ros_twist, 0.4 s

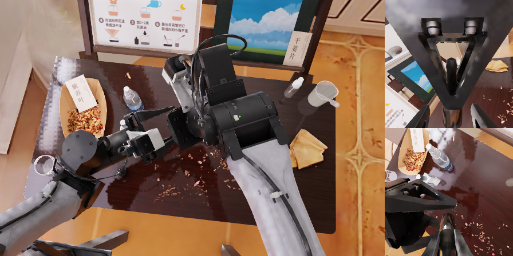R 328 -11 206, 16 44 -88, 60 -76 -27, 18. L 333 5 177, 55 -83 -4, -78 -50 -39, 53. Camera 179 -53 760, 24 3 -97, 14 -99 0

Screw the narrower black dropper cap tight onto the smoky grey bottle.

right_twist: {linear: {x: 0.000, y: 0.000, z: 0.000}, angular: {x: 0.00, y: 0.00, z: 0.00}}
right_gripper: {position: 0.014}
left_twist: {linear: {x: -0.016, y: -0.009, z: -0.024}, angular: {x: 0.03, y: 0.06, z: -0.05}}
left_gripper: {position: 0.053}
